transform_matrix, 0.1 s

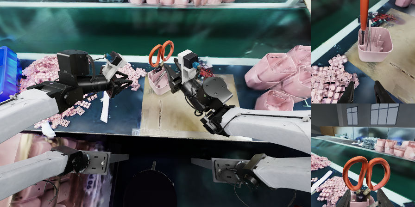R 343 -25 199, 82 57 1, 57 -82 1, 40. L 313 141 135, 50 -66 -56, -80 -61 1, 32. Camera 48 3 565, 36 5 -93, 5 -100 -3
right matrix: -0.016 0.568 0.823 0.343 0.000 -0.823 0.568 -0.025 1.000 0.009 0.013 0.199; gripper: 0.040
left matrix: 0.347 -0.795 0.497 0.313 -0.440 -0.606 -0.663 0.141 0.828 0.011 -0.560 0.135; gripper: 0.032

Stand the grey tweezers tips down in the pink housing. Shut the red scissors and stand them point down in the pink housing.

right matrix: 0.000 0.575 0.818 0.332 0.009 -0.818 0.575 -0.031 1.000 0.007 -0.005 0.206; gripper: 0.039
left matrix: 0.348 -0.796 0.495 0.313 -0.440 -0.605 -0.664 0.141 0.828 0.013 -0.560 0.135
